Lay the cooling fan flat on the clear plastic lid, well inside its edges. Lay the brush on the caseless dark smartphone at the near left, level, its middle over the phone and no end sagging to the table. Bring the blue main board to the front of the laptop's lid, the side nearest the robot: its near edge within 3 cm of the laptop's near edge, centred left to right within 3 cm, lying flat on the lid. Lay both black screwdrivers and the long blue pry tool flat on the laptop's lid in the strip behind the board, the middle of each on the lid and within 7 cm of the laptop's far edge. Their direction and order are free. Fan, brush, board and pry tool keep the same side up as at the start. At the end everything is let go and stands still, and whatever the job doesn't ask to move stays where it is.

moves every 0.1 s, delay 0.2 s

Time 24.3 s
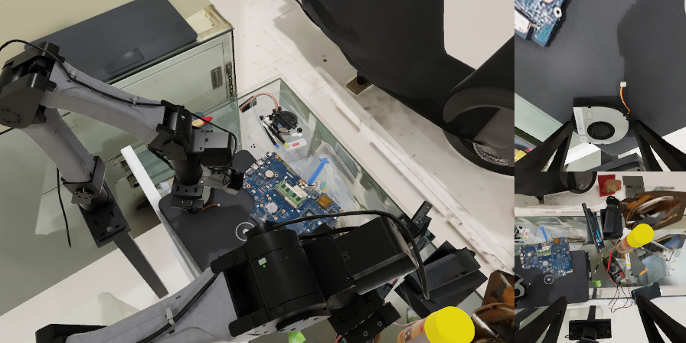C559 R535641288544586526553498415092 L466711357503600501493501400081

L500500500500500500485
L500500500500500500491
L500500500500500500491
L500500500500500500491
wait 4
R498509511499499502500 L500490500
R495519523498498504500 L500480500
R495522526497498504500 L501476500
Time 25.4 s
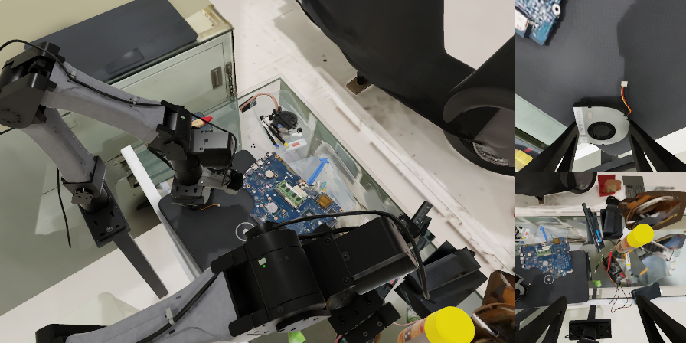C559 R535641289544586526554498416092 L466711357503600501493501400063

R497525528497499504494 L503470506500498499490
R501525528497501504494 L503468511
R501528532497501504500 L503466515500497500490
R502522524498502503500 L501470513
R502523524498503503500 L503477519500494500490
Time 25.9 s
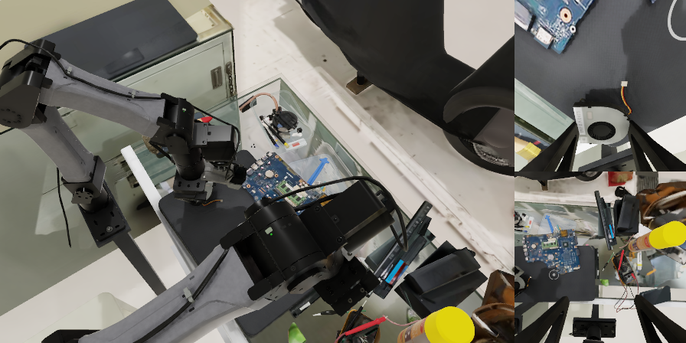C559 R531649300536590525560498420087 L468705359504600501494501400063

R501523527498502502500 L505483527500491501490
R498529534497501504500 L509485535500487500490
R499524526498501503500 L508489527500491501490
R500524525498502503500 L508492526500492501490
R500524527498502503500 L510492528500492501490
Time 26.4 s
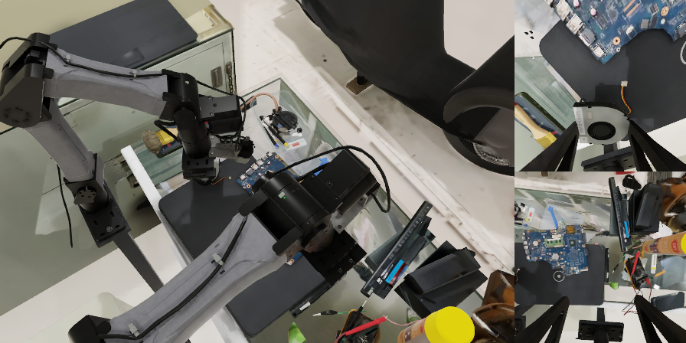C559 R529659311529593522563499422087 L473700368506600502507501400063

R497529534497500504500 L513491535500489500490
R498525526497500504500 L510492527500492500490
R498525525497501504500 L508492523500493501490
R497525526497501503500 L509493522499494501490
R495530533496500504500 L511492527499492500490
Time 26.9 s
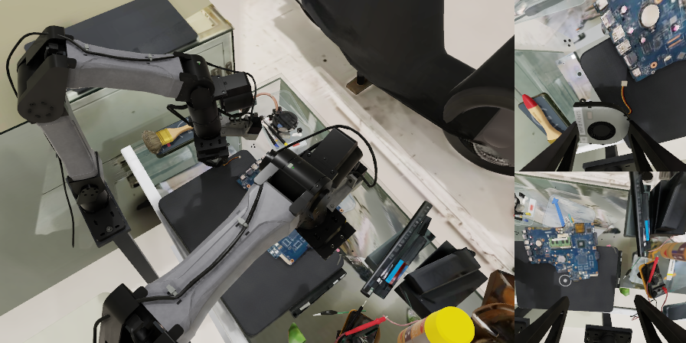C559 R527668322523595519565499424087 L477699380506600503519502402063

R497523527497500503500 L506493521499493500490
R498522527498500503500 L504493516499494501490
R499519530499500503500 L505493514499495501490
R497521537498499503500 L507493517499494500490
R498517531 L503493514499494501490
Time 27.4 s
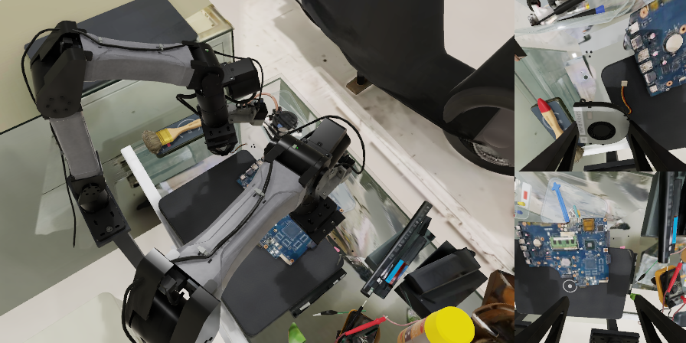C559 R525678331517597514567499426087 L481699387506600503527502404063

R497517530499500503500 L501493511499495501490
R496518531499500504500 L501493509499495501490
R496520535499499505500 L501494509499495501490
R492523534498499505500 L500494507499496501490
R492521529498499505500 L499494505499497501490
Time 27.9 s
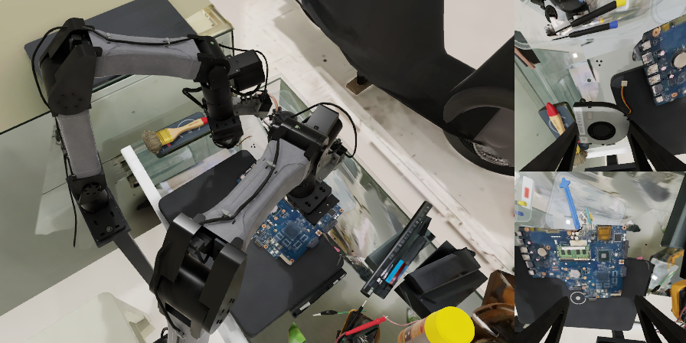C559 R524686342513599511569499428087 L483699392507600504531502405063

R492517525499500505500 L498494503499497501490
R493511519500500504500 L498493503499497501490
R493509515500500504500 L498493503499497501490
R493508514500500504500 L498493503499497501490
R493509514499500504500 L498495502
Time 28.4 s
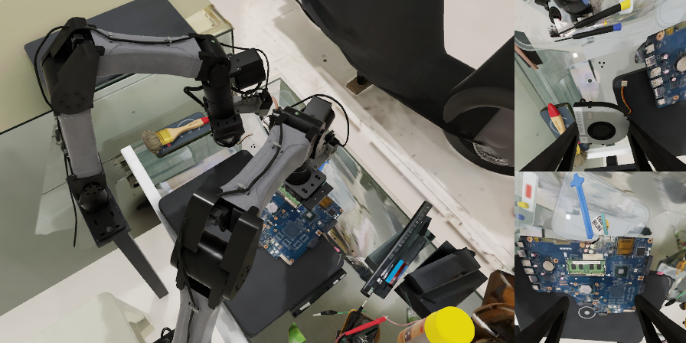C559 R523695353509599508571499430087 L484699393507600504533502405063

R492509513499500505500 L497498500
R492509511499500505500 L498500498
R492508509499500505500
R492508509498500504500
R491508508498500504500
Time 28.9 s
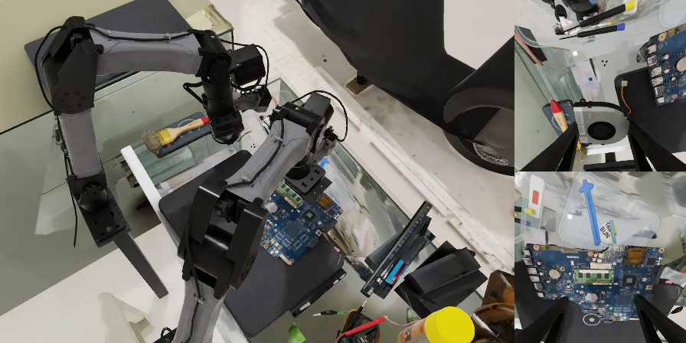C559 R523698357508599508572500431087 L483697394506600504535501406063

R491507505498500504500
R491505501498501504500
R492503500498501504500
R493503500498501504500
R492503500498501504500
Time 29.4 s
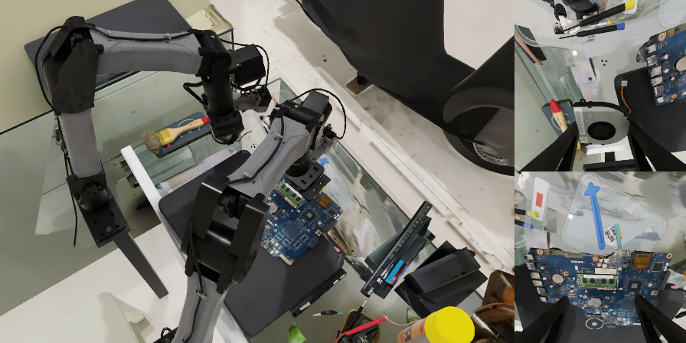C559 R523699360507599509573501431087 L483697394506600503535501406063

R492504499498501504500
R492504498497500504500
R494503497497500503500
R496501497
R498500497
hold
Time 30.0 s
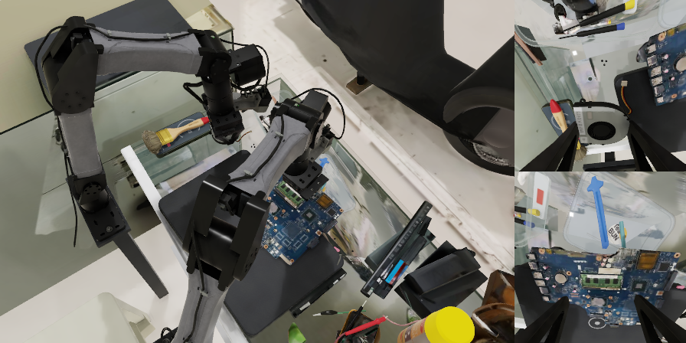C559 R521700360504600507572502431087 L483697394506600503535501406063

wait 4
R499504500499500500500
R497509499498500501500
R497515498497500502500
R498519498496500502500
R498520498496500502500
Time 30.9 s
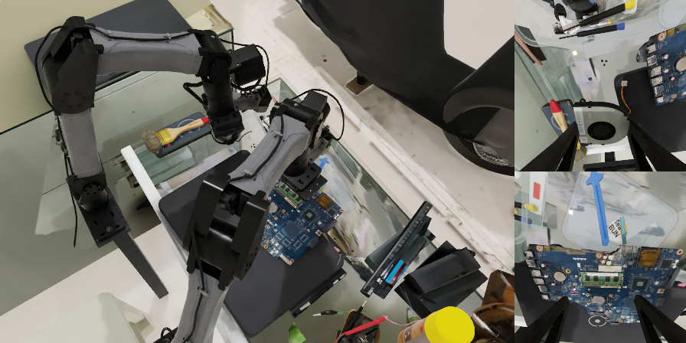C559 R520700360503600506572502431087 L483697394506600503535501406063

R499518498496500502500
R499515499497500502500
R499513499
R500510500498500501500
R500510500
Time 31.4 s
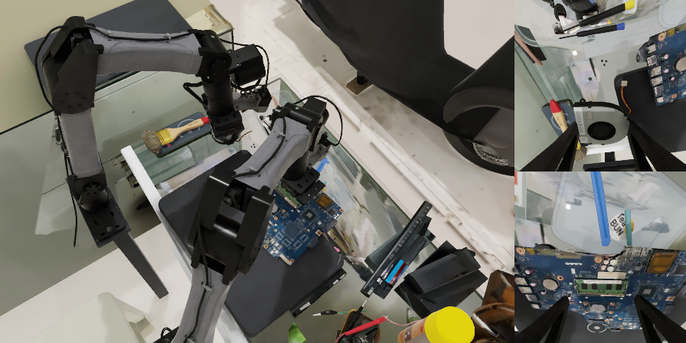C559 R520706359501600501572500431087 L483697394506600503535501406063

R500511500498500501500
R500509500
R500506501
R500503501
R501502501
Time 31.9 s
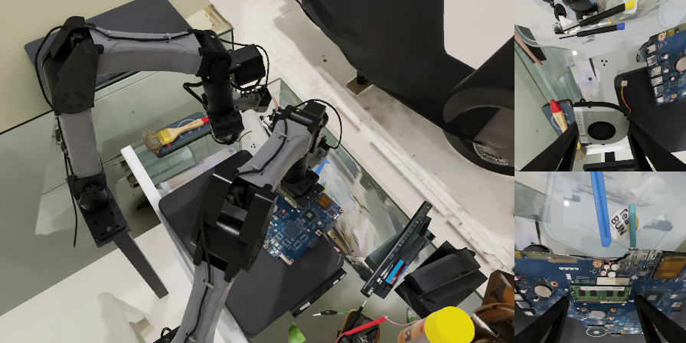C559 R520709359500600499572500431087 L483697394506600503535501406063

R501502501
R500502501
R500502501
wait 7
R500501501500500500473
R500501501500500500473
R500501501500500500486
R501501500500500500490
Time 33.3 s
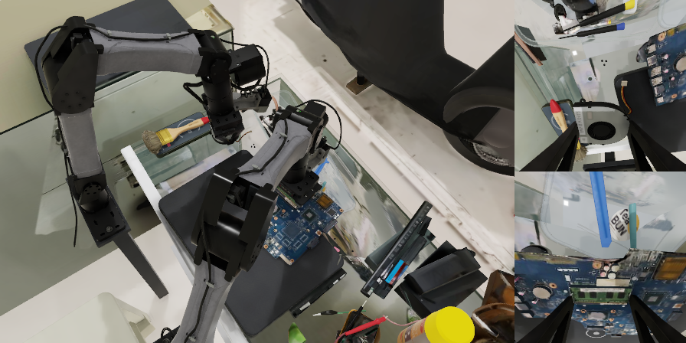C559 R520709359499600499572500431072 L483697394506600503535501406063

R501501500500500499490
R501501500500500500490
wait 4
R500496499
R499491498499500501490
R492486492
R486482485
R475482474499503500490
R464481464499505500490
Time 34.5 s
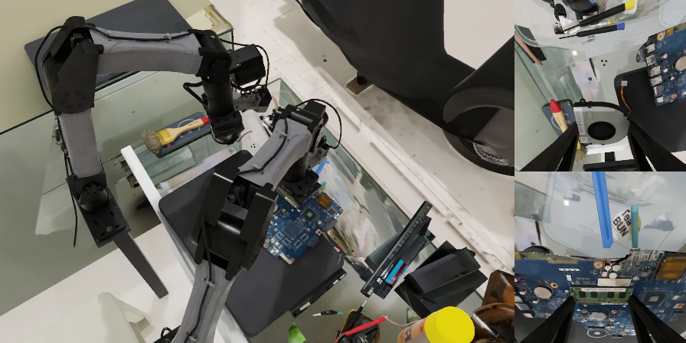C559 R520709359499600499572500431071 L483697394506600503535501406063

R469481468498505501490
R470481470500506500490
R474481473502508499490
R476480473502507499490
R477479476502506498490
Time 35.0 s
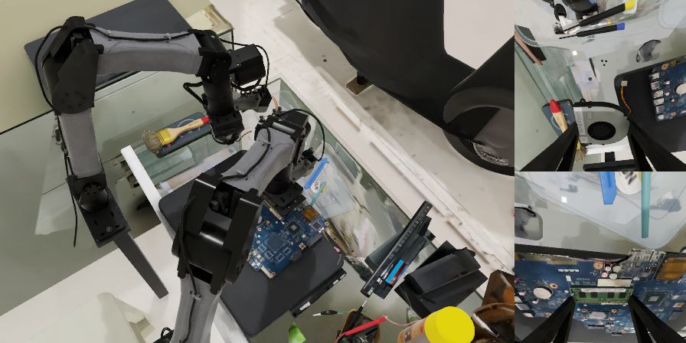C559 R510709350498600497569499427071 L483697394506600503535501406063

R481480481504506498490
R483481481504506497490
R487480485505505497490
R490483490505504497490
R493486492505504498490
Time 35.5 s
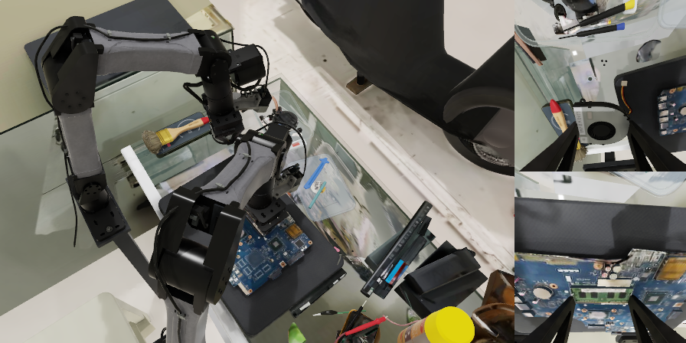C559 R501708342497600495564498423071 L483697394506600503535501406063

R495489494505503498490
R497491495504502498490
R498491497504501498490
R499493497504501498490
R499495497504500498490
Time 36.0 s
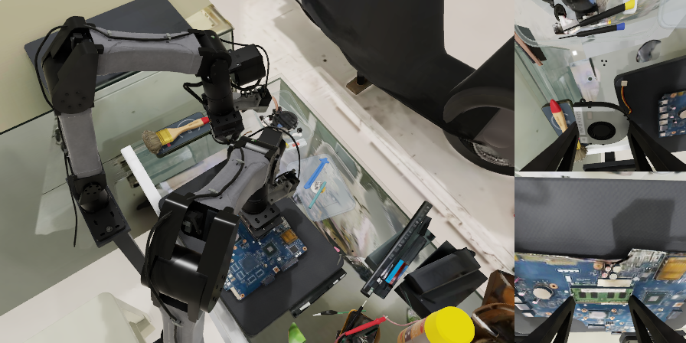C559 R499709340497600496561498421071 L483697394506600503535501406063

R499498497504500498490
R499497497503500498490
R498497496
R498497495
R498497495
